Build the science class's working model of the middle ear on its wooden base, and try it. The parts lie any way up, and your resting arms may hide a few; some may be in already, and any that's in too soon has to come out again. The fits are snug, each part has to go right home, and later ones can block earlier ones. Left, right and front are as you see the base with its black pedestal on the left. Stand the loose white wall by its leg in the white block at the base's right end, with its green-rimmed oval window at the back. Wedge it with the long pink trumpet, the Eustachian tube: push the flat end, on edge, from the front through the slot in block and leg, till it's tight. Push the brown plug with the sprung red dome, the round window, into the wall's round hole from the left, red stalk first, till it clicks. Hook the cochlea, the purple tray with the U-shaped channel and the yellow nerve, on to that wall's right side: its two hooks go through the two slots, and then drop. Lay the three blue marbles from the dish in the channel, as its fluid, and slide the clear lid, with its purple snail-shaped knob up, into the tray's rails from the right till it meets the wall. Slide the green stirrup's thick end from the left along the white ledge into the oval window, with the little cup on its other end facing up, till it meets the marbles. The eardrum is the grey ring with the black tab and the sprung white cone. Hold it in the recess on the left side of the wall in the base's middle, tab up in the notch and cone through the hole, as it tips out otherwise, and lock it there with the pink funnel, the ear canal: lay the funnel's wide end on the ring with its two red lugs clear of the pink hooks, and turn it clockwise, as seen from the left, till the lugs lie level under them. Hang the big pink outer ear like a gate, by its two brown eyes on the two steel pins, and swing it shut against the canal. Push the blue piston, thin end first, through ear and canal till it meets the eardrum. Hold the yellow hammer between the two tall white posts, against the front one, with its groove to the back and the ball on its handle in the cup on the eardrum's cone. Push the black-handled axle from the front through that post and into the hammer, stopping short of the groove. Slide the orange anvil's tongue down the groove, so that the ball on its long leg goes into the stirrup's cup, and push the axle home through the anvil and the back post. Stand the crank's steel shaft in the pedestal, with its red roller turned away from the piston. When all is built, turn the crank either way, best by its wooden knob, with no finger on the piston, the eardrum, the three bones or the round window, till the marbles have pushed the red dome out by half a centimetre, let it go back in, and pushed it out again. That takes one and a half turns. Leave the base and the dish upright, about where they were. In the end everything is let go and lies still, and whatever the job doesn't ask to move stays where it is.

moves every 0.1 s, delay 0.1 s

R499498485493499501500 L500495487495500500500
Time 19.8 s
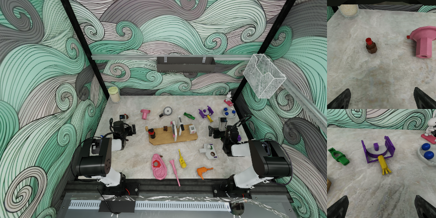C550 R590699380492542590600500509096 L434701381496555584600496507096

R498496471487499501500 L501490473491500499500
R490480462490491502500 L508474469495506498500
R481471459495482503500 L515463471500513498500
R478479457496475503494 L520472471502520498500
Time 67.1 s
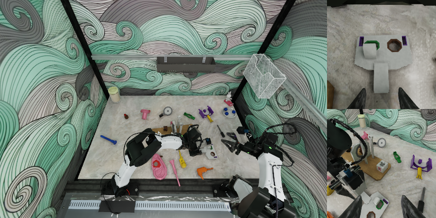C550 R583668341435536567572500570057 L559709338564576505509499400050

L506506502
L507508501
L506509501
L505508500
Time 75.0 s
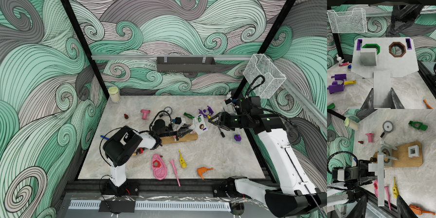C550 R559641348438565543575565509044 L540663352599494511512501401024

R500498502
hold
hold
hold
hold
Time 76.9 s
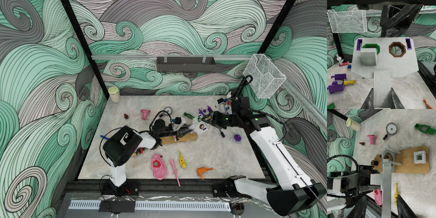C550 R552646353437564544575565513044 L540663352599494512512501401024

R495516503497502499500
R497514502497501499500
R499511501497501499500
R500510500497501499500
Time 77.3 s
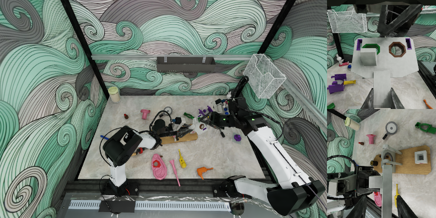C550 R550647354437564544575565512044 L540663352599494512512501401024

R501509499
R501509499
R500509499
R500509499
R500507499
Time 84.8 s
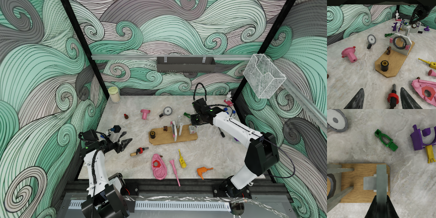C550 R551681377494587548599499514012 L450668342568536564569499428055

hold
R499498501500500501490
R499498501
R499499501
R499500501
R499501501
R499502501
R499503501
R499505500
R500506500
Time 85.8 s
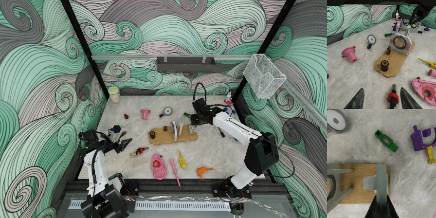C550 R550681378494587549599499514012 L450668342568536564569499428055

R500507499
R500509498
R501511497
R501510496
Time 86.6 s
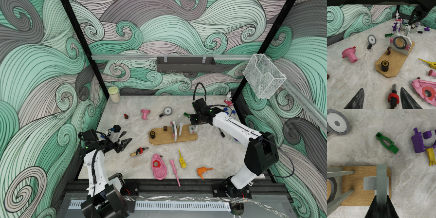C550 R550681379493586550599500514012 L450667342568536564569499428055

R502509495
R502509494
R502509494497500500490
R502508494496500500490
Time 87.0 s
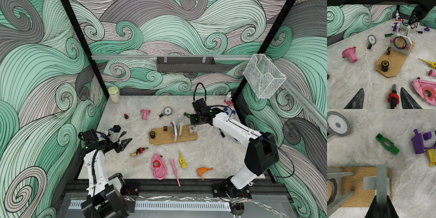C550 R550681379492585552599500514012 L450667342568536564569499428055

R502508494496500499490
R502508494496500499490
R502508494496500499490
R502508495496500499490
R502504495496500499490
R502500495496500499490
R502496495496500499490
R501492495497500499490
R501488495497500499490
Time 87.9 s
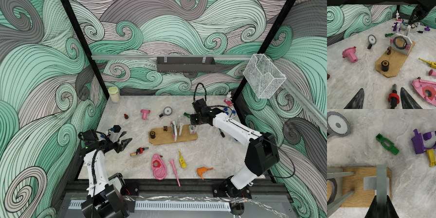C550 R550681379493586551599500514012 L450667342567536564569499428055

R501484496
R501485498
R500483501
R500487501
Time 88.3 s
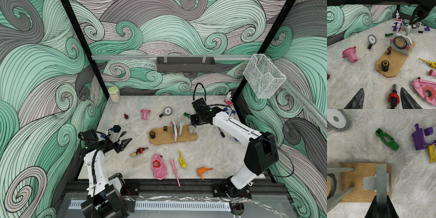C550 R550681377493588547599500515012 L450667342567536564569499428055

R500490501
R500493501
R500495501
R500495501
R500494501
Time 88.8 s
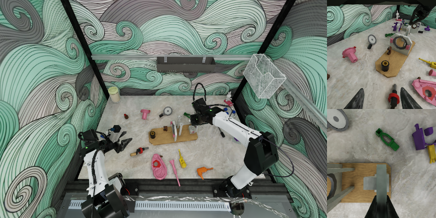C550 R550681378493588548599500515012 L450667342567536564569499428055

R501493500
R501492500
R501492500
R500492500
R501492500
R501493500
R501493500
R500493500
R500493500
R500493501
R500493501
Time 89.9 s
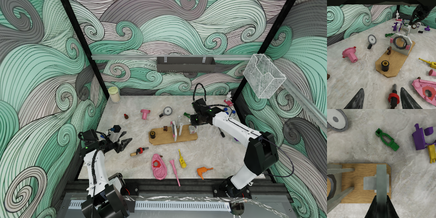C550 R550681378493588548599500514012 L450667342567536564569499428055

R500493501
R500495501
R500496501
R498496503
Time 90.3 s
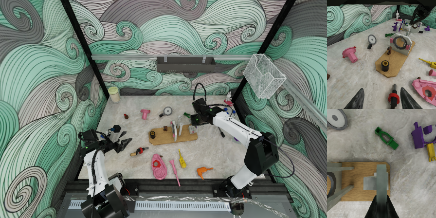C550 R551681377494588546599499514012 L450667342567536564569499428055

R497496505503500501490
R497496506503500502490
R498496506503500501490
R499494504503500502490
R500492503
R501490501
R501489500502500501490
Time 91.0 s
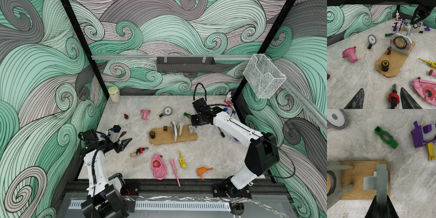C550 R551680376494588546599499514012 L450667342567536564569499428055

R501492500
R501495500
R501496501
R500496501
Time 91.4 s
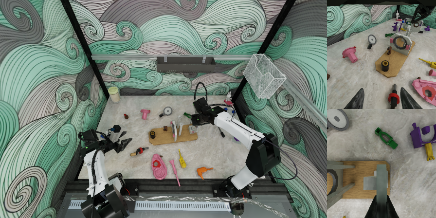C550 R551679376493588547599500514012 L450667342567536564569499428055

R500496502
R500495502
R500496502
R500497502
R501498501
hold
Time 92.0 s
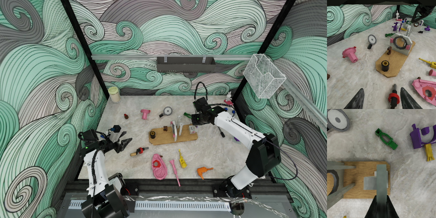C550 R551678376493588548599500514012 L450667342567536564569499428055

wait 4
R498497503
R496493506
R496497506
R498507503
R500518499497499498490
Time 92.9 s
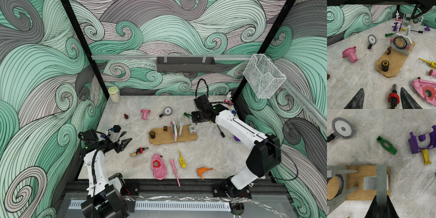C550 R550673378492586551599501514012 L450667342567536564569499428055

R500523499497499498490
R500525499497500498490
R500526499497500498490
R499521500497500498490
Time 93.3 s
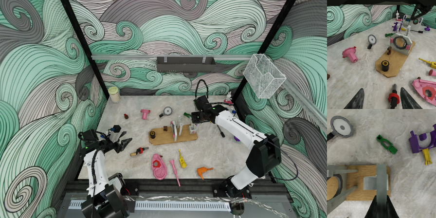C550 R550675378492586550599501514012 L450667342567536564569499428056

R499519501
R499517501
R499518500
R499518500497500499490
R499518500497500499490
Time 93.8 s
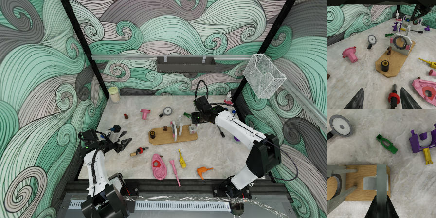C550 R550676378492586550599501514012 L450667342567536564569499428056

R500517500497500498490
R500513499
R500507499
hold
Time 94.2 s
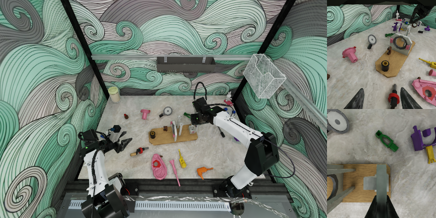C550 R550680378493587548599500514012 L450667342567536564569499428056

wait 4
R501501500
R500502500
R500503500
R500504500
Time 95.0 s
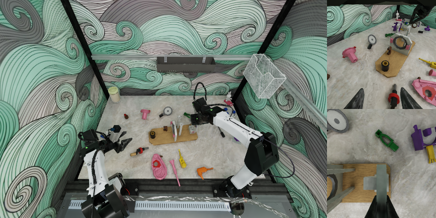C550 R550680378493587548599500514012 L450667342567536564569499428056

R501504501
R501504501
R500503501
R500503501
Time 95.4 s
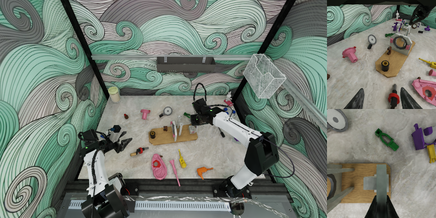C550 R550682378493587548599500514012 L450667342567536564569499428056

R500504501
R500504501
R500504500
R500505500
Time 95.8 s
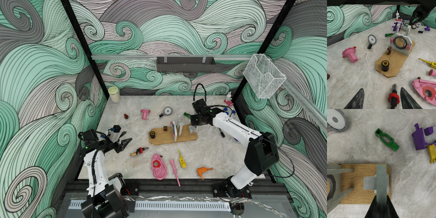C550 R550682378493587548599500514012 L450667342567536564569499428056

R500504500
R501503500
R500502500
R500502500
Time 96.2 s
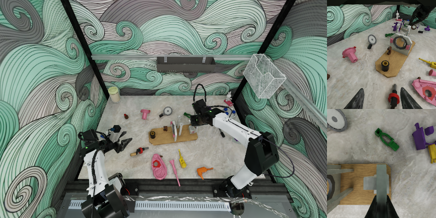C550 R550683378493587548599500514012 L450667342567536564569499428056

R500502500
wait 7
R501506500
R501510500
R501513500499499500490
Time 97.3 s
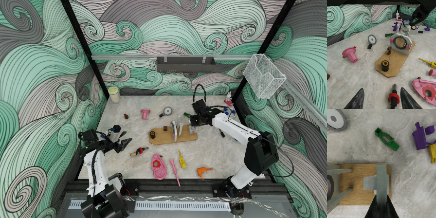C550 R550684378493587548599500514012 L450667342567536564569499428056

R501509500
R500508500
R500508499
R500509499
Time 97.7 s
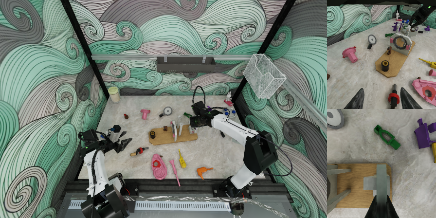C550 R550687378494587548599500514012 L450667342567536564569499428056

R501510500498500500490
R501509500
R501507499
R500503498
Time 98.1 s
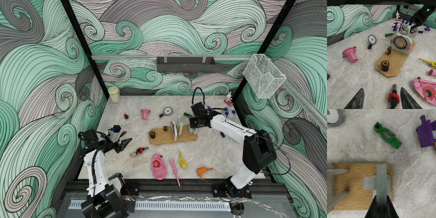C550 R550689378494588548599500514012 L450667342567536564569499428056

R501503498
R501502499
R501502499
R501502498
R500502498
R500502498
R500502498
R500502498
R499502498
R499502498
R499502498
R500501499
R501499500500500500490
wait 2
R500499500500500500528
R500499500500500500528
R500499500500500500521
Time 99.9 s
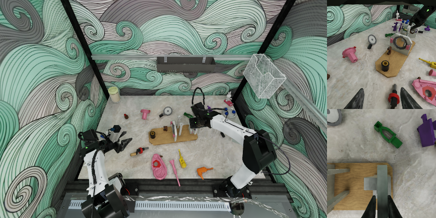C550 R550690378493588547599500514028 L450667342567536564569499428056

R500498501
R500498501
R500498501
R500498501
R500498501
R500497501
R500498501
R500498501
R500498501
R500498501
R500498501
R500498502
R500498502
R500497502
R500498502
hold
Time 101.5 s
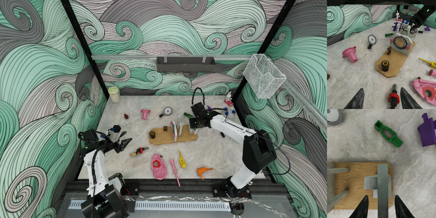C550 R550690378493588547599500514039 L450667342567536564569499428056

hold
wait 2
R502492494
R503484488
R503473483
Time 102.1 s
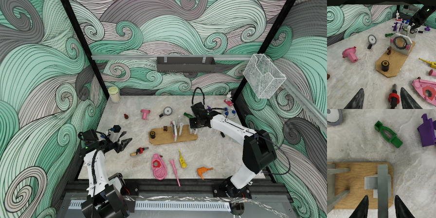C550 R550690377494589546599500514039 L450667342567536564569499428056

R503462481
R506463481500493504500 L504503501493499496500
R510472479497485506500 L508505502487499493500
R519482475495478509500 L513508503479499492500
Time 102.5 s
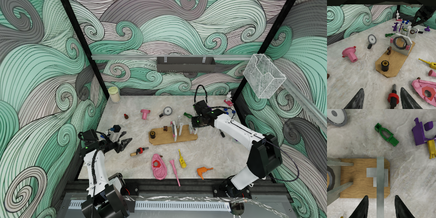C550 R552680373490588546598501518039 L451668342568537563570495428056

R526486472495474511500 L516510504475500491500
R527488467498473514507 L516511504473499492500
R524490462500472515507 L515514502473498493500
R512494466501475514500 L512512500477497495500
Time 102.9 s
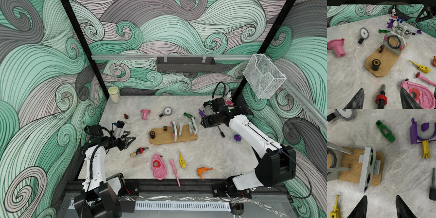C550 R566675368474587542593512534045 L457670344573545552566473430056

R510494466505475515506 L513511499478497497500
R511494464509476516506 L515511500476497497500
R505496468508480514500 L512510500480498498500
R502493471511482514505 L513512499478497499500
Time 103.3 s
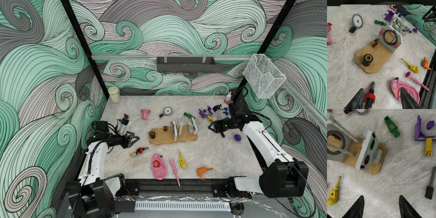C550 R576673360459581542586519547051 L462672344574552542565458437056

R498493472514481514505 L515513498476496500500
R500494470517483515506 L521514497473496501500
R503492471521485514500 L521515497471495502500
R498489473524485513500 L520516496471494504500
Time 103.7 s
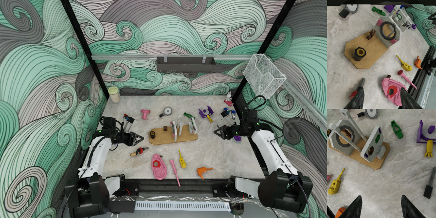C550 R580673352447571547579520558059 L468675343574560530565445448056

R496488476525486512500 L520517495471493505500
R495486479526488511500 L521518494471491508495
R495486480527490510500 L521518493471490509495
R495487482525492508500 L521518492472489511493
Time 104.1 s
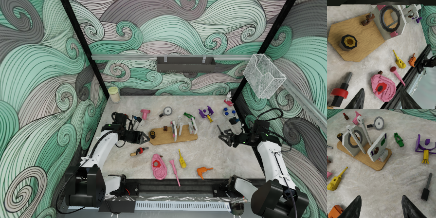C550 R583671346440556558574512566059 L476679341570570514570437466051

R496488484523494507500 L521519491473488513500
R495490487519495506500 L521520489474488515495
R495492488515496506500 L522520488476487517500
R492494491511496505500 L521521487478485519495
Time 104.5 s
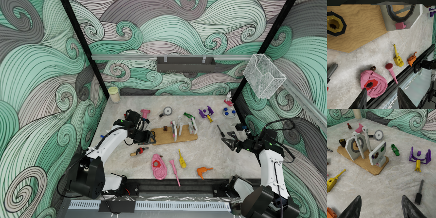C550 R585669343439545566574502567059 L484682338562579501578439483046

R491495493507495505500 L521521486479484521500
R490497495505495505500 L521522484482483522494
R491498495503496506500 L522522484484482524500
R492498495502497506500 L522522480487482525500
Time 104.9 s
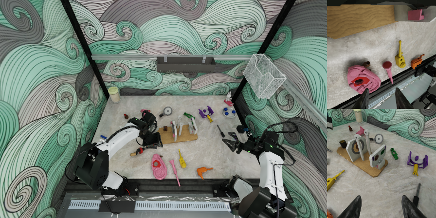C550 R585668342438541567573497568059 L496688332545589490589455502039

R492499495502497506500 L523521479490482525500
R493499496501498505500 L511517485494485519500
R495499497501498504500 L510516484496485519500
R497498498 L512517481498486520500
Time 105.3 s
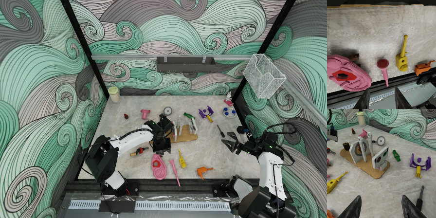C550 R584668342435537567572500570059 L504692326531594487594471515039

R498499499 L512515482499489518500
L512515480500490517500
L506514483502490516500
L505513485503491515500
